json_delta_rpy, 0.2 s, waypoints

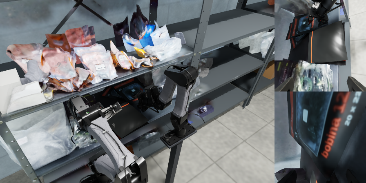R 336 -162 43, 87 16 -46, -42 -24 -88, 76. L 131 127 227, 46 -68 -58, -83 -10 -54, 84. Camera -467 357 856, 66 -43 -61, -55 -84 0

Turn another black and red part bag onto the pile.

{"right": {"position": {"x": 32.6, "y": 6.1, "z": 15.2}, "rotation": {"roll": 4.1, "pitch": -4.3, "yaw": -1.2}}, "left": {"position": {"x": 0.1, "y": 0.4, "z": -0.8}, "rotation": {"roll": 0.0, "pitch": 0.0, "yaw": -0.2}, "grip": 0.92}}
